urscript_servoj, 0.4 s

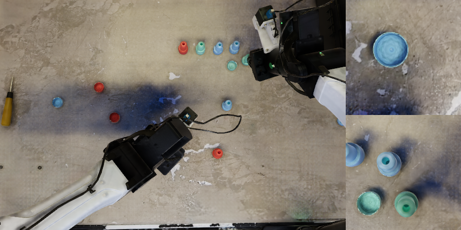R joints 10 105 74 -30 -4 -6, 435 -210 82, 43 15 -89, 30 -95 -1, 39. L joints -53 98 55 -23 -4 -7, 239 17 32, 29 -27 -92, -70 -71 -2, 43. Camera 155 11 752, 21 -1 -98, -2 -100 1
servoj([0.1774, 1.8370, 1.2961, -0.5320, -0.0780, -0.1020]) # right
rq_move(147) # right
servoj([-0.9168, 1.7185, 0.9640, -0.4073, -0.0750, -0.1170]) # left
rq_move(138) # left

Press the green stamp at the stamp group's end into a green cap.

servoj([0.1841, 1.8667, 1.2963, -0.5255, -0.0562, -0.0856]) # right
servoj([-0.8936, 1.7143, 1.0131, -0.3823, -0.0650, -0.0977]) # left
rq_move(135) # left
